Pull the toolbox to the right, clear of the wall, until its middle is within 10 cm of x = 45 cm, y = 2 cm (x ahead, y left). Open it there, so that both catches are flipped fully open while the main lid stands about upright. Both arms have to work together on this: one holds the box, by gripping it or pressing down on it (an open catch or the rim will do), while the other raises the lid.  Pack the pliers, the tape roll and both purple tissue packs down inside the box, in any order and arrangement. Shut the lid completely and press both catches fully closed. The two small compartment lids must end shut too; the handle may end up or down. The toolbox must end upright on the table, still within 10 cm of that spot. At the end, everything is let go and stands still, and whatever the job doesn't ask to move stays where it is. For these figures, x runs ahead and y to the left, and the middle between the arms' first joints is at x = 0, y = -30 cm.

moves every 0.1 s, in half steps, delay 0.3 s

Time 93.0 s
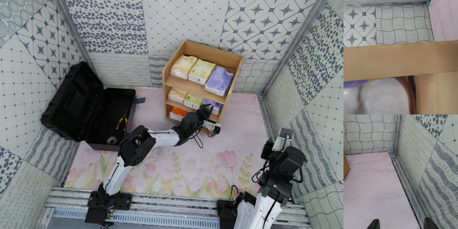C555 R610668336542535584591483462045 L555695394569507572493600497082

L472550444483500517494
L476548438483500517494
L485532451487500513500
L490518467491500509500
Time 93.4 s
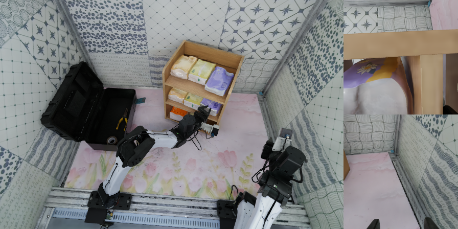C555 R610668336542535584591483462045 L551695390570505571495600498079

L495498484494498504509
L497480490498498500509
L495466490502498496509
L495448488507498489505
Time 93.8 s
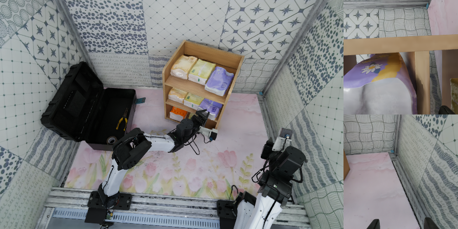C555 R610668336542535584591483462045 L549694385570505571495600498080

L488454477513498483500
L482458465519498479500
L477462458522498474500
L477466458524498474500
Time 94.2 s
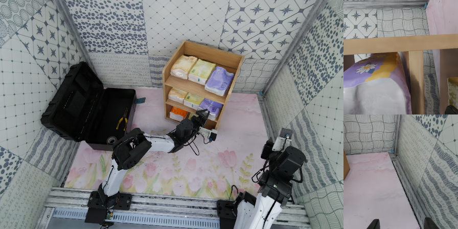C555 R610668336542535584591483462045 L549695385570505571495600498089

L477470458524498474500
L477476460524498472500
L477484463522496474500
L480484467520496477500
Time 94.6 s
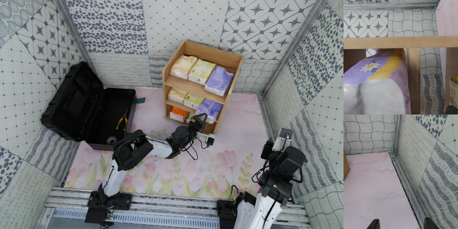C555 R610668336542535584591483462045 L545694378570492571504600508090

L484476479517496481500
L489470489511496485500
L494472494507496487500
L496480496503496492500
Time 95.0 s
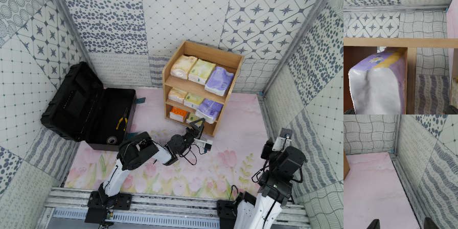C555 R610668336542535584591483462045 L543696373569480569512598516090

L500488496
L500494496
L502496496
L502496498
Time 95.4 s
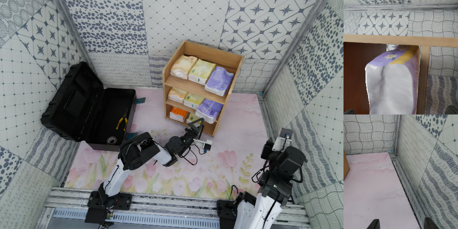C555 R610668336542535584591483462045 L542693373568475569516597519090

L502496498
L502498498
L502498498
L502496498
L502498498
hold
L502498498
L502498498
L502498498
L502496498
hold
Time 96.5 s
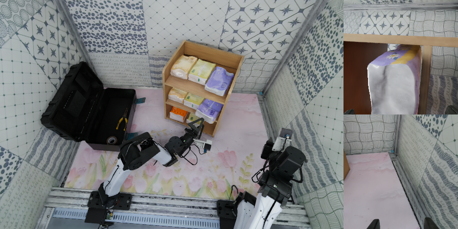C555 R610668336542535584591483462045 L542693373567475569516597519090

hold
hold
hold
hold
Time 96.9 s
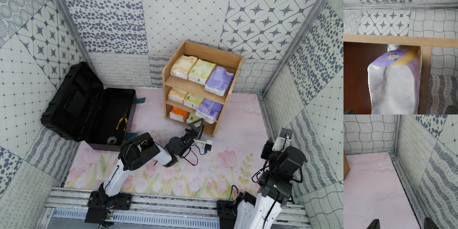C555 R610668336542535584591483462045 L542693373567475570516597519090

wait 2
L509498515
L518500533
L528504552
L533516566
L522510561496502506500
L515498547494502506500
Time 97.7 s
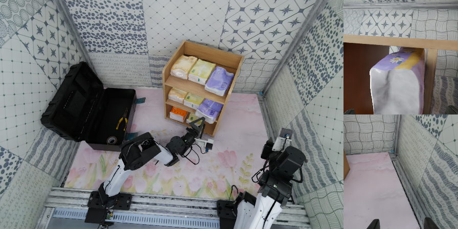C555 R610668336542535584591483462045 L545691375566472570519596521090

L510478527494504504500
L509460517496504502500
L507450518492504505500
L506436522488504507500
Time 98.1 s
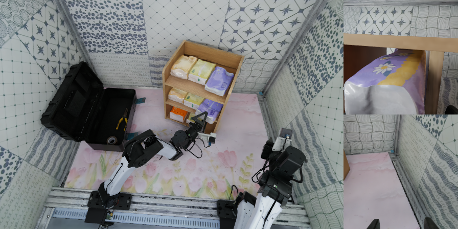C555 R610668336542535584591483462045 L548692382566474571516596520090

L513438535473502520500
L519454549460502533500
L515492543462502531500
L502516532471502522500
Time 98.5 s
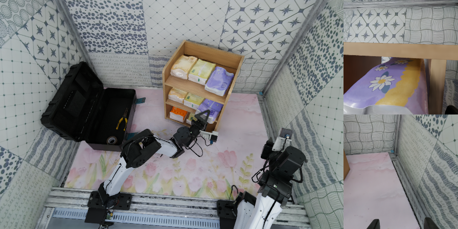C555 R610668336542535584591483462045 L550690384568481571511598516090

L491540519479502516492
L491562513481502515492
L490574507481502515493
L490590505479500518500
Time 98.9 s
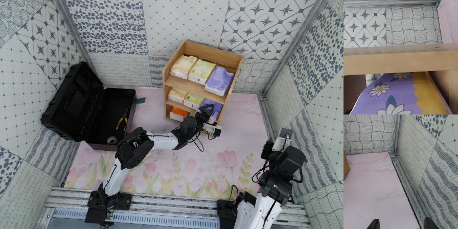C555 R610668336542535584591483462045 L553691389569502573496600501088

L483578487483502515500
L476572472483502515500
L469566456485502513500
L464558446483502515500
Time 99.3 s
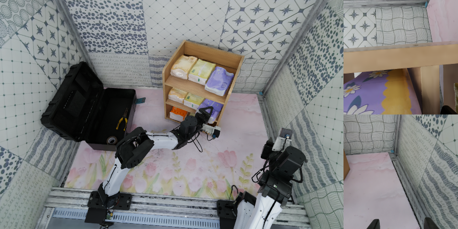C555 R610668336542535584591483462045 L553694389569507572493600497080

L468554438485502515500
L471548436485502515500
L476534450489502511494
L480516465491500509494
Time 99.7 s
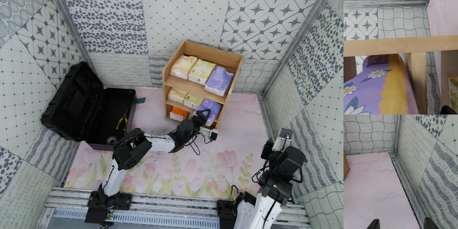C555 R610668336542535584591483462045 L548695383569506572494600498080

L483496485494500504494
L486476495496498500500
L486490499494498502483
L488504499492498507484
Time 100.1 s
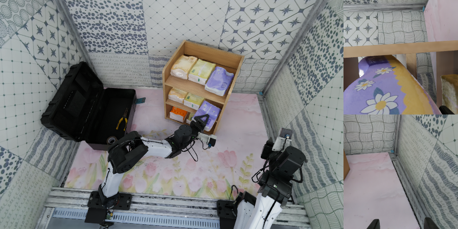C555 R610668336542535584591483462045 L547694377570507571493600497073

L488520499491498509476
L488538499487498515483
L488548497485500517474
L488564497483500521478
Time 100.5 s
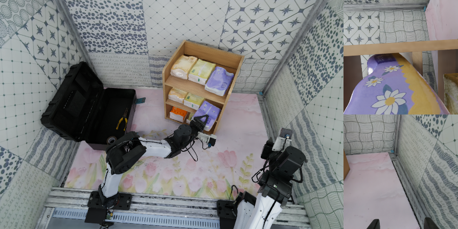C555 R610668336542535584591483462045 L546693377569507572494600497053

L488562497483500521481
L488562497483500521481
L488562497483500521481
L488562497483500521490
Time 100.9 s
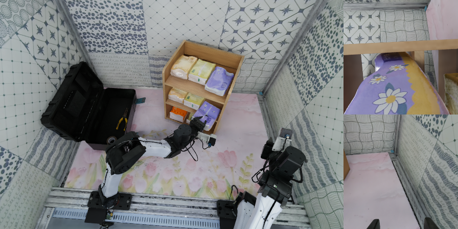C555 R610668336542535584591483462045 L546692377569506572495600497046

L488562497484500523490
L488562497486500523490
L490560497485500521490
L490560497485500521490
L490560497485500521490
L490558497485500521490
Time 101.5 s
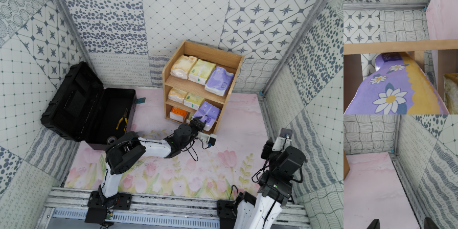C555 R610668336542535584591483462045 L546692377569506572495600496046

L490560497485500521490
L490558497487500521490
L490560497487500521490
L490560497487500521490
L490560497486500523490
L490562497486500523490
L490562497486500523490
L490560497487500521490
L490560497487500521490
L490560497485500521490
L490562497486500523490
L490562497486500523490
L490560497487500521490
L490560497487500521490
L490560497487500521490
L489520489491500515490
L488480479496500506490
L472468446498498502490
L460462415502500500490
L448462389
L442462384504500494490
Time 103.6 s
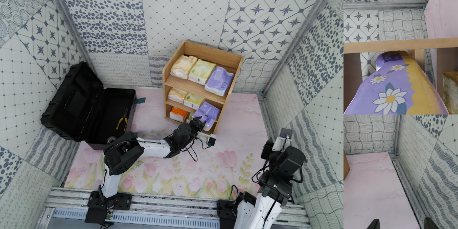C555 R610668336542535584591483462045 L544691375569509572492600495045

L433460396503496492490
L426448413505492488490
L398434479503484486490
L374434535501478484490
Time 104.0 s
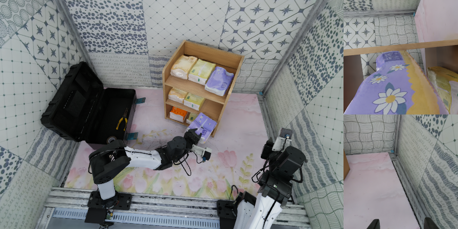C555 R610668336542535584591483462045 L536694354570515570486599493045

L353440578497474486490
L346454595493474488490
L354464586491480493490
L363470578489488493490
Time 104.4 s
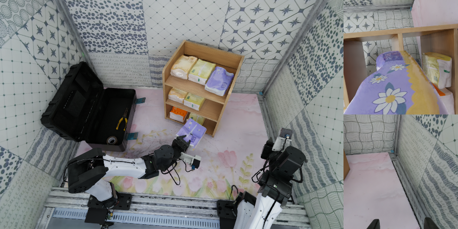C555 R610668336542535584591483462045 L517689354563514576488599492045

L369474573490490495490
L371476571490492495490
L374478567490494495490
L375472569489496493490
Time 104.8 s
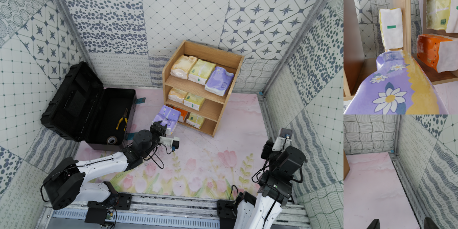C555 R610668336542535584591483462045 L490686371548519585489598484045

L377462569491498491490
L379452569495500488490
L381460569495502490490
L380472567491502491490
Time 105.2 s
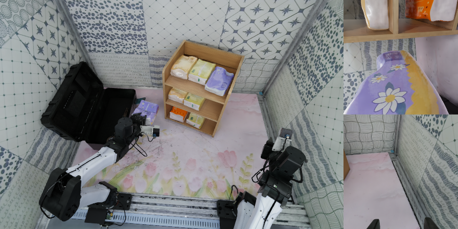C555 R610668336542535584591483462045 L464690384536530588492595471045

L380476567491502491490
L379472569491502491490
L388482568493502492490
L398492565492504495490
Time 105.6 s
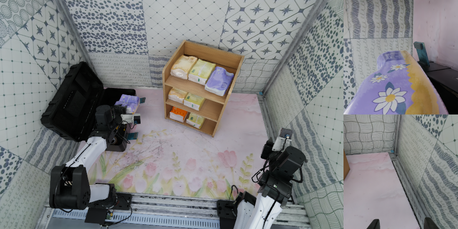C555 R610668336542535584591483462045 L439691396529538588499592460045

L432522557492508497490
L455544551490510499490
L479558544494512498490
L489562543498512500490
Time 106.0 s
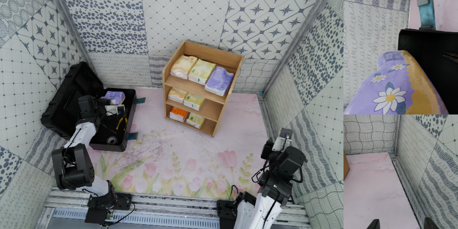C555 R610668336542535584591483462045 L419695407525547585505587451045

L493556545508510499490
L493546549516508503490
L496526552522506502490
L500512550524506502490
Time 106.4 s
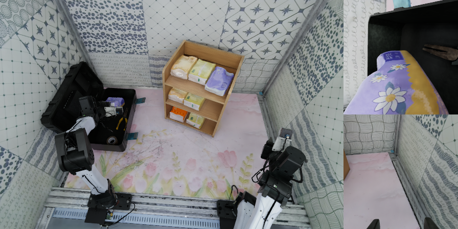C555 R610668336542535584591483462045 L417714411529557577505579439045

L501504548522506502490
L501504544518504501490
L504520524506502498490
L506538506494502496490
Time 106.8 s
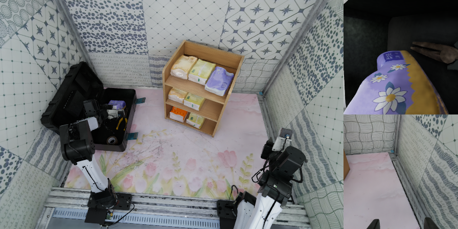C555 R610668336542535584591483462045 L415722416528554579503582442045

L508536495490500495490
L510534493490500495490
L509534491487500493490
L509532491487500493490
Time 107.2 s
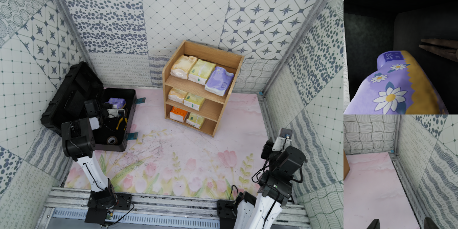C555 R610668336542535584591483462045 L415723419528551581502584446045

L509532491487500493490
L509532491487500493490
L507532491487500493490
L507532491487500493490
L509532491487500493490
L509532491487500493490
L507532491487500493490
L509532491487500493490
L509532491487500493490
L509532491487500493490
L509532491487500493490
L509532491487500493490
L507532491487500493490
L507528489487500493490
L507528487487500493490
